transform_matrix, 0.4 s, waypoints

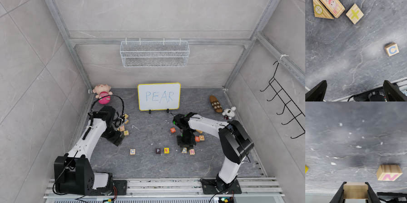R 188 -127 37, -33 2 -94, -1 -100 -2, 29. L 222 286 116, 3 -1 -100, -48 -88 -1, 93. Camera -124 72 884, 63 -1 -77, -1 -100 1
right matrix: 0.945 -0.006 -0.327 0.188 0.002 -1.000 0.023 -0.127 -0.327 -0.023 -0.945 0.037; gripper: 0.029
left matrix: 0.877 -0.480 0.026 0.222 -0.480 -0.877 -0.008 0.286 0.027 -0.005 -1.000 0.116; gripper: 0.093

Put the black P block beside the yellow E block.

right matrix: 0.948 0.001 -0.319 0.186 -0.002 -1.000 -0.009 -0.132 -0.319 0.009 -0.948 0.018; gripper: 0.000
left matrix: 0.967 -0.254 -0.002 0.226 -0.254 -0.967 0.007 0.352 -0.004 -0.006 -1.000 0.107
